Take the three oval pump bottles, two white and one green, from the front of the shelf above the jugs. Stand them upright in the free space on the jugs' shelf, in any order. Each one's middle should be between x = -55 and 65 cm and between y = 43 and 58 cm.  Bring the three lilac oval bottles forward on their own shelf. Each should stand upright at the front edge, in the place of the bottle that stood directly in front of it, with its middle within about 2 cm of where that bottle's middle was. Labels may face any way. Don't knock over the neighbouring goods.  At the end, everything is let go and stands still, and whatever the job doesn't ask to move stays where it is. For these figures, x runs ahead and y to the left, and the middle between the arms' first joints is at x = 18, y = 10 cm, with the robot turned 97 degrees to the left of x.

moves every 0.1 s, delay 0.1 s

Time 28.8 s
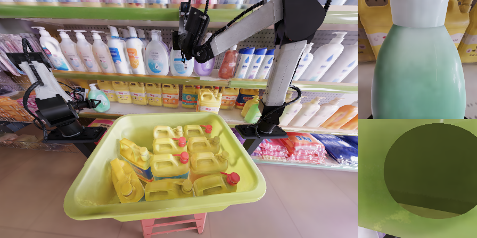C538 R504495421488483598599493511036 L339600439530522593595495471061

R503485498503499505490 L482503511502494503490
R503484498503499506490 L483506510501494502490
R503483498503499506490 L485508509500494501490
R502482498503499507490 L486510508499494500490
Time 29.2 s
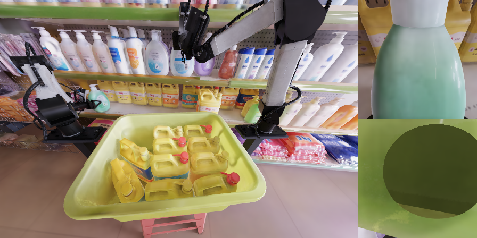C538 R505495421489484598599492510036 L338601440530519594595498470061

R502482498503499507490 L487509507498494499490
R503482498503499507490 L487509506498493499490
R503479498503499507490 L488509505497493499490
R503477498503499507490 L487509505497493499490
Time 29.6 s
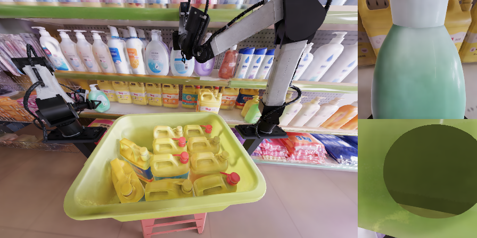C538 R505495421489484598599492510036 L338601441530518594595499470061

R502476498503499507490 L488509505497493499490
R502475498503498507490 L487509505497493499490
R503475498503498508490 L488508505497494499490
R503475497503498509490 L490508504496494499490
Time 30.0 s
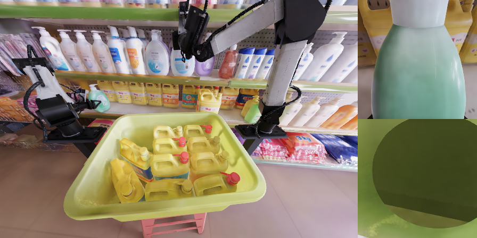C538 R505495421489485598599489509036 L337601441529517594595498470061

R503475497504498510490 L491508502496494500490
R503475497504498511490 L493508501496495500490
R503475497504497511490 L494508500497496500490
R502475497504497511490 L495508500497496499490
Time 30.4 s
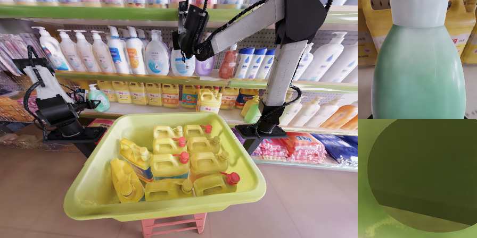C538 R505495421490486598599488509036 L336601442528517594596498471061

R502476497504497511490 L496508500497496499490
R502476497504497511490 L498508499497497499490
R503479497504497510490 L499507498497498499490
R502483497504497509490 L499507498497498499490
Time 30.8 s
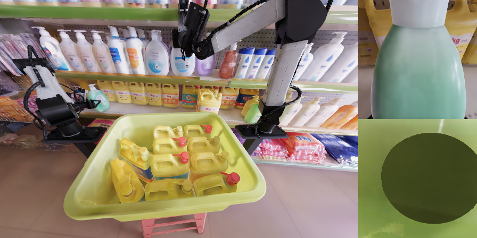C538 R505492421490485598599490509036 L335601442527517595596498473061

R501488498503497507490 L499507498497498499490
R498492498502497505490 L499507498497498499490
R497496499502498503490 L499507498497498499490
R497499499 L499507498497498499490
